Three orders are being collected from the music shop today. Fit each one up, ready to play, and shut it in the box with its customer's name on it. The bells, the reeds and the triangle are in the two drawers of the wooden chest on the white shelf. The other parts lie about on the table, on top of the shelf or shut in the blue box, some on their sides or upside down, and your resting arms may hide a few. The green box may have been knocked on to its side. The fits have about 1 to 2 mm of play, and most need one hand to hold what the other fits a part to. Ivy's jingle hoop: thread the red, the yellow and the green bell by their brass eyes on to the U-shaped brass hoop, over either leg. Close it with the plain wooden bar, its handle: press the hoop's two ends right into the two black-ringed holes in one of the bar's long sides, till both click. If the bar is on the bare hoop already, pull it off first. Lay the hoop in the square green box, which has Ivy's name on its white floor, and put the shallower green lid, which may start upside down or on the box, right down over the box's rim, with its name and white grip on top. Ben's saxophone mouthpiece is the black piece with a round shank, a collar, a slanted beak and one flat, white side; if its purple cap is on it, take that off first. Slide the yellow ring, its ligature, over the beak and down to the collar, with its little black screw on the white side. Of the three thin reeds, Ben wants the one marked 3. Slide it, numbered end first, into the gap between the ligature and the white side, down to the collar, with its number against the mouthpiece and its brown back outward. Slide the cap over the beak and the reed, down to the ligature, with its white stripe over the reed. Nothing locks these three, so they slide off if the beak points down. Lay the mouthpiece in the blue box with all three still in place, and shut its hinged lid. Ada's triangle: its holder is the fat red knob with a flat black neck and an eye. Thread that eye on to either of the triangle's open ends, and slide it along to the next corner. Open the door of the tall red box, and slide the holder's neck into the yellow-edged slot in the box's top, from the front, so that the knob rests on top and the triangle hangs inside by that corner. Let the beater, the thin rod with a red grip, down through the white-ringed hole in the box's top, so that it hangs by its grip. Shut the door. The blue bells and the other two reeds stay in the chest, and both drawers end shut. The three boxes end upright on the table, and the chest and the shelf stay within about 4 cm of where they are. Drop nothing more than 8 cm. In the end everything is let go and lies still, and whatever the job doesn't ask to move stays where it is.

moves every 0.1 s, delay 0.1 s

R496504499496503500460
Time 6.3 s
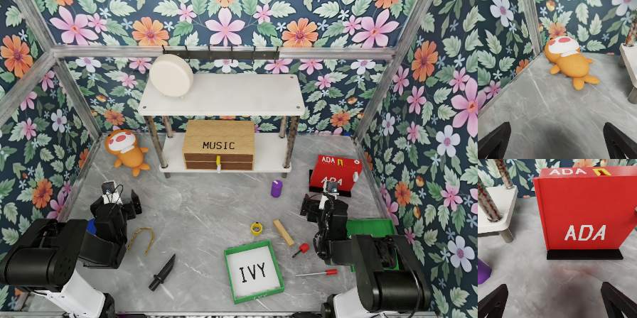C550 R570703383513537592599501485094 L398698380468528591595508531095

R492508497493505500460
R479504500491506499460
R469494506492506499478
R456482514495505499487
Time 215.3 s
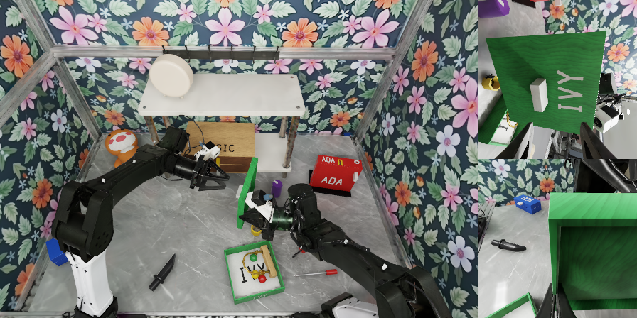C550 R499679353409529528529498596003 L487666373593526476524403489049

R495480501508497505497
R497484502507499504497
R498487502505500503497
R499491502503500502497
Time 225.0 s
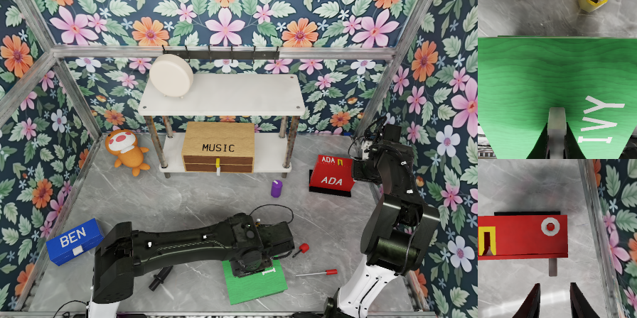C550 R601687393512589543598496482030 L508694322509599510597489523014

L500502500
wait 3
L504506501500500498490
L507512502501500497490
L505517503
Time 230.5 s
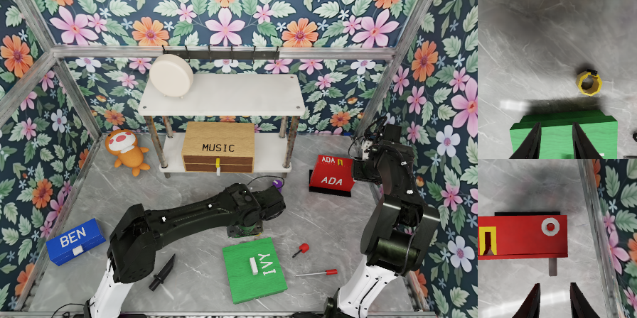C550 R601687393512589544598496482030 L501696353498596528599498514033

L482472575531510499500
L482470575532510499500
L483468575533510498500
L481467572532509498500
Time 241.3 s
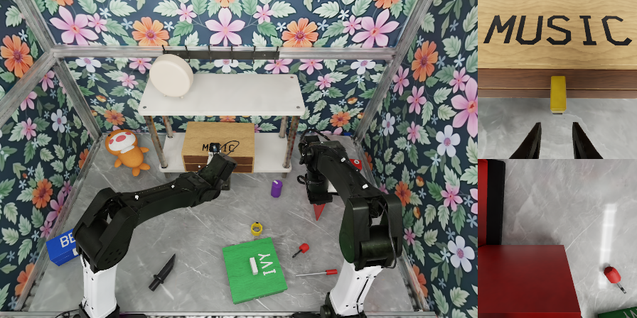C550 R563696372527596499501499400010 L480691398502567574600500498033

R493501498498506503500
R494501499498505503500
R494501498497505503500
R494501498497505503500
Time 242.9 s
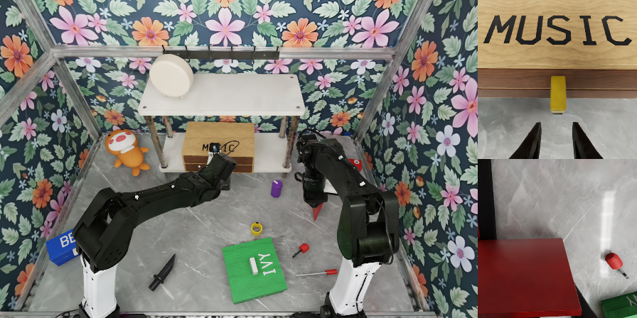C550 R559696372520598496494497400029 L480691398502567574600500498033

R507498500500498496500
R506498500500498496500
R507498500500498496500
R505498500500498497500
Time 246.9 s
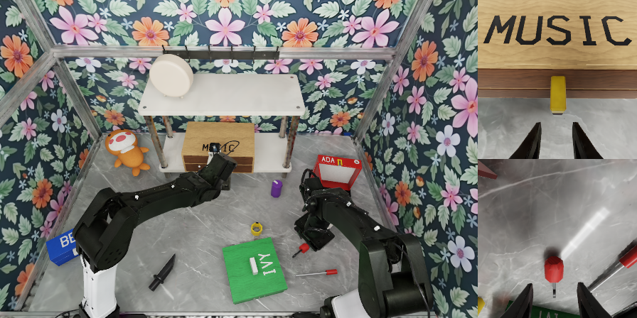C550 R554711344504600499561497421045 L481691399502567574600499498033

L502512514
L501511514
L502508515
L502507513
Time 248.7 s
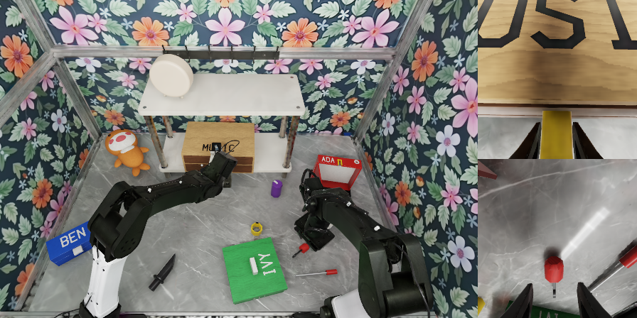C550 R554711344504600499561497421045 L480699406501567574600500498033

hold
hold
hold
hold
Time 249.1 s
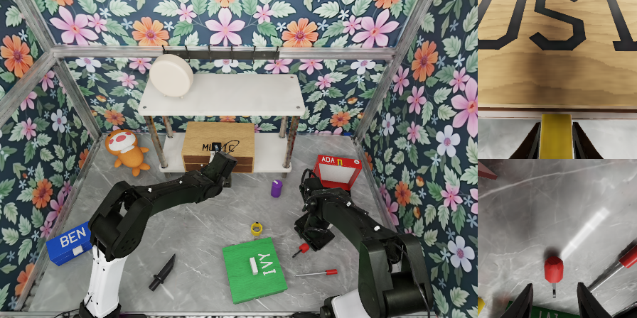C550 R554711344504600499561497421045 L481698406502567574600500498033

hold
L500500500500500500495
L500500500500500500495
L500500500500500500492
L500500500500500500492
L500500500500500500492
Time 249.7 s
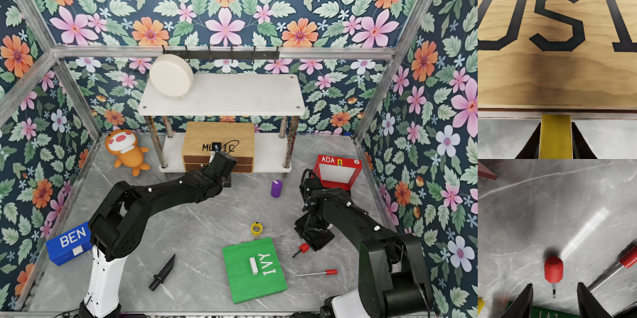C550 R554711344505600499561497421045 L481698406502567574600500498025

L500500500500500500492
L500500500500500500492
L500500500500500500492
L500500500500500500494
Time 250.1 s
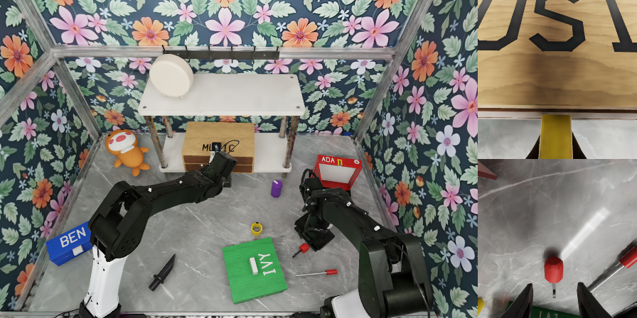C550 R554711344505600499561497421045 L480698406502567574600500498013

L500500500500500500495
L500500500500500500495
L500500500500500500495
L500500500500500500506
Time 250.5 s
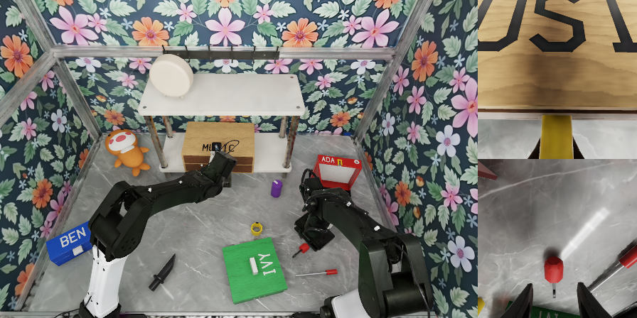C550 R554711344505600499561497421045 L480698406501567574600500498012

hold
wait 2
L501499493501499499500
L501498485501498498500
L499499472501498498500
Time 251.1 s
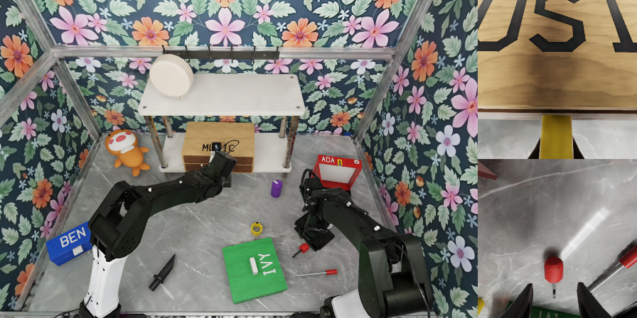C550 R554711344505600499561497421045 L480698406501567574600500498012

L497500459501497498500
L497500448500497498500
L496501446499497498500
L496501446499497499500
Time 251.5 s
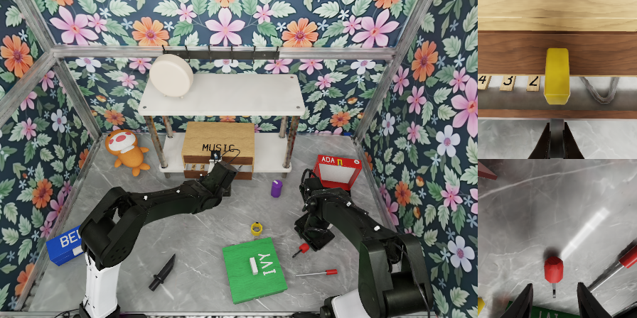C550 R554711344505600499561497421045 L480698396501566575600500498012

L495502445499497499500
L496502448499497499500
L496502450498498499500
L498502460
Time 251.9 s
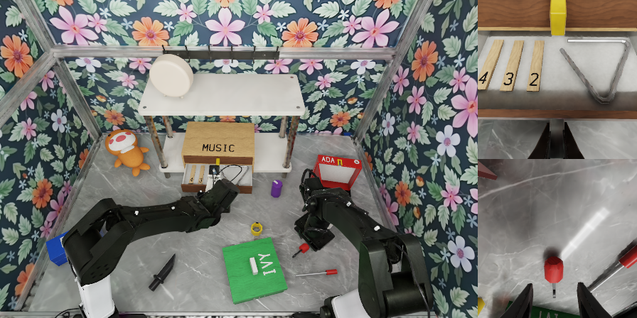C550 R554711344505600499561497421045 L480698382501566576600501498012

L499502468498500499500
L499502478
L498502484
L498502487
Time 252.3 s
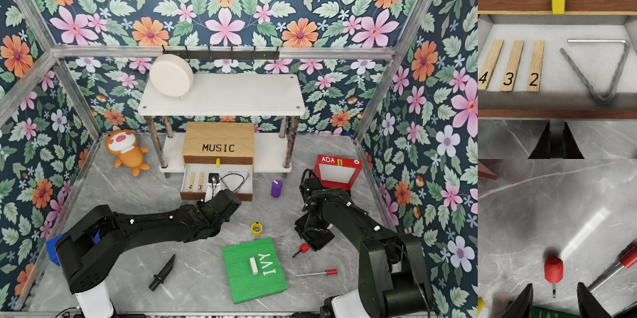C550 R554711344505600499561497421045 L480698375501566576600500499012

L499502487
L498502487
L498502487
L498502490
L499502494
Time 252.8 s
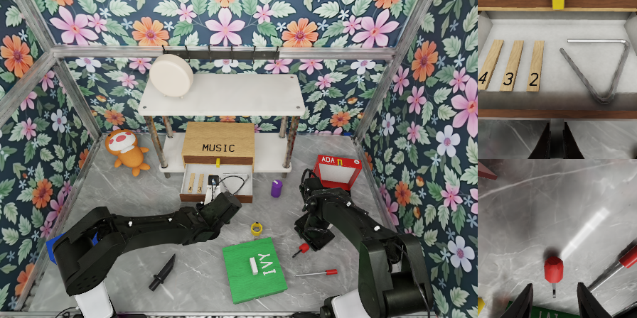C550 R554711344505600499561497421045 L480698373501566576600500499012

L499502497
L499501498
L499502499
L499501499
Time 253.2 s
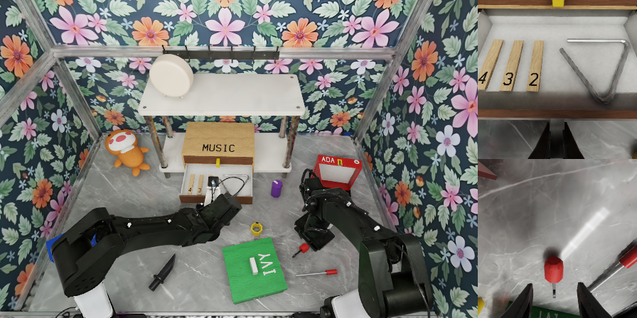C550 R554711344505600499561497421045 L480698372501566575600500498012

L499501499
hold
hold
hold
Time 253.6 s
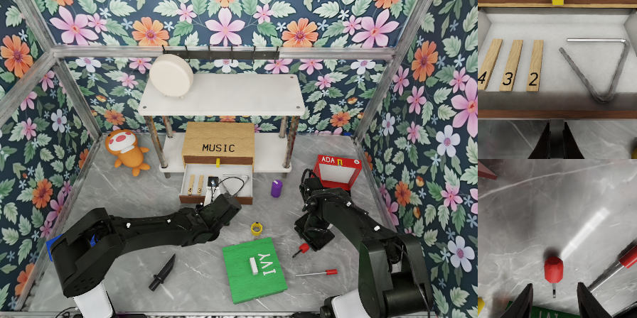C550 R554711344505600499561497421045 L480698372502566575600500498012

hold
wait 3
L499501500500500500523
L500501500500500500523
L499500501501500502514
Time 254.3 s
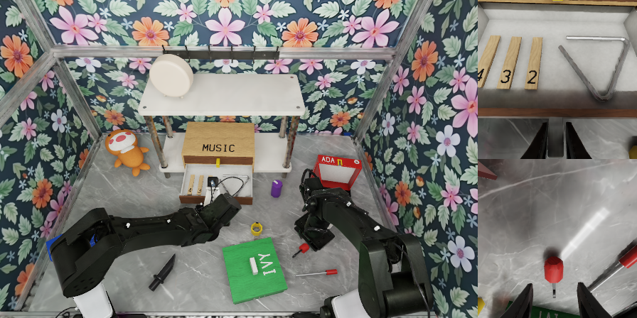C550 R554711344505600499561497421045 L480699371503568573600498498027

L498496504502500503500
L498496504503500503500
L498496504503500503500
L499496504503500503500
L499496504503500502500
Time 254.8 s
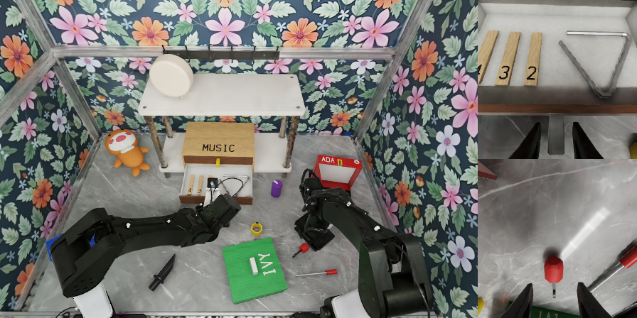C550 R554711344505600499561497421045 L480700371503568573600498498034

L500496504
L501497503
L502497502
L502498502
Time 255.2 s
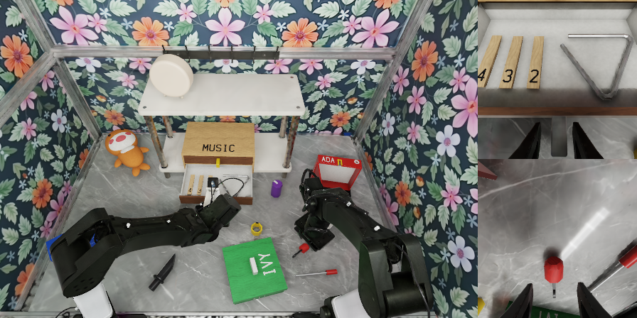C550 R554711344505600499561497421045 L480699372501567574600500498034

L502499501
hold
hold
hold
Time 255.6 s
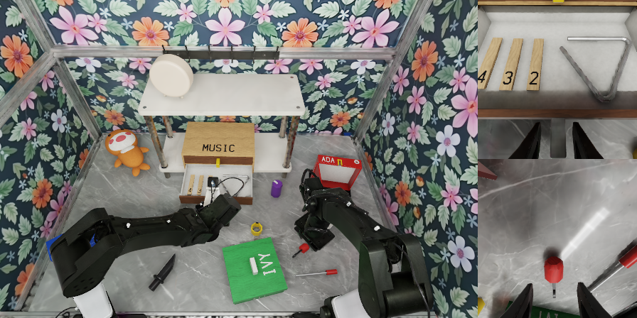C550 R554711344505600499561497421045 L480699372502567575600500498034

hold
R499498500 L496498493498499501500
R498496500500499500500 L492496485497498503500
R498496500 L490486476496498504500
R498496500 L491474469497499504500
R499496501 L495463476498499501500
R499496501 L496459486499499500500
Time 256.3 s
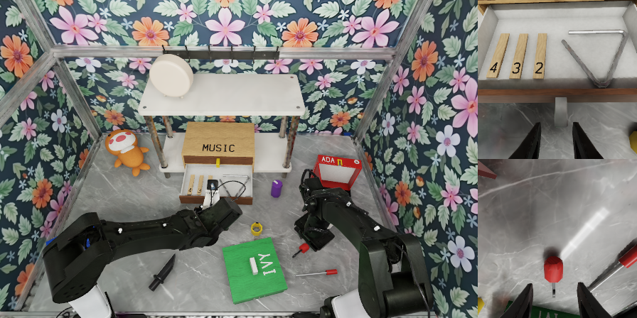C550 R554711344505600499561496421045 L479694366500568573600502497034

R499496502 L497466495500499499500
R499497502 L497476498500499499500
L496489497
L495496497
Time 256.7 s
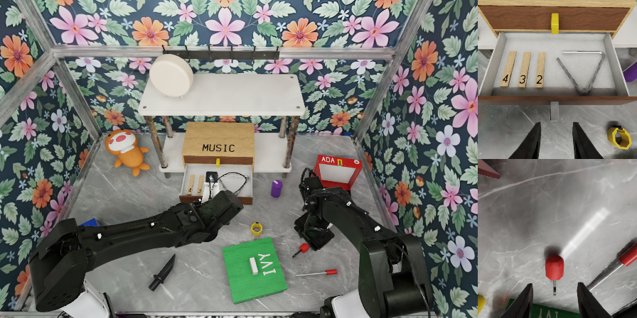C550 R553710344505600499561497421045 L481683365503566575600499497034

L495498496
L495498496
L496498497
L496498497
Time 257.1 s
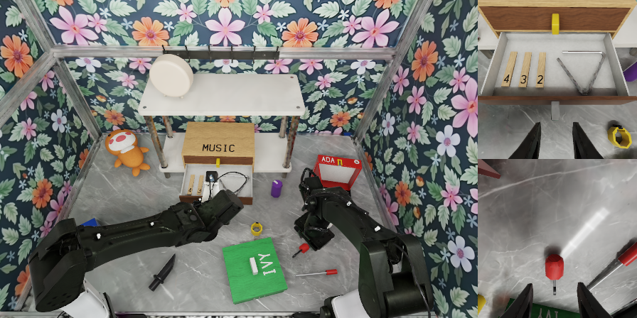C550 R553710344505600499561497421045 L481683365502567574600499497034

L497497498
L498497498
L499498499
hold
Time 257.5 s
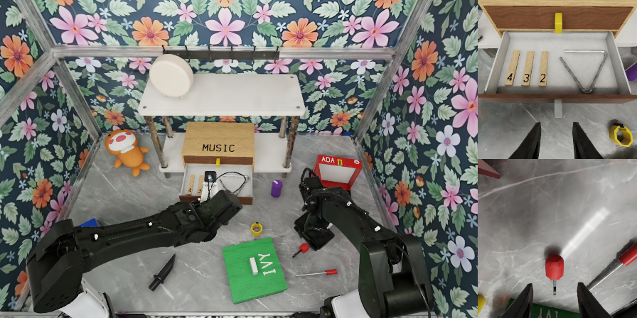C550 R553710344505600499561497421045 L480683365502567574600500498034

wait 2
R498509505503500501500
R497516509505500501500
R497517508505500501500
R498521502
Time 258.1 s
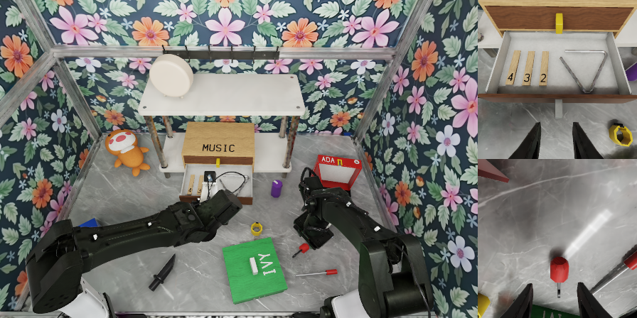C550 R553711346504600503562500421045 L480682364502567574600500498034

R500522499
R500523497498501500500
R501521496
R501519494497501500500
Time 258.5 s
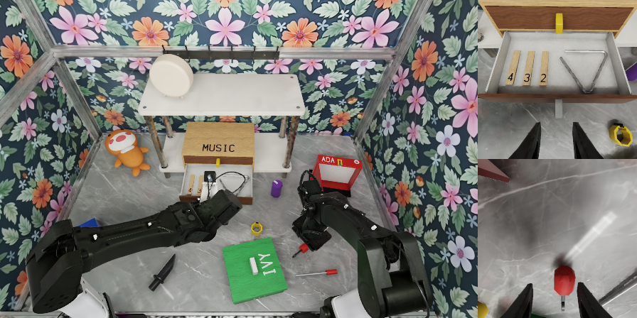C550 R552715347503600505562502422045 L480682364502567574600500498034

R501518491496501500500
R502518489495501499500
R502518488494501499500
R502517488494501499500
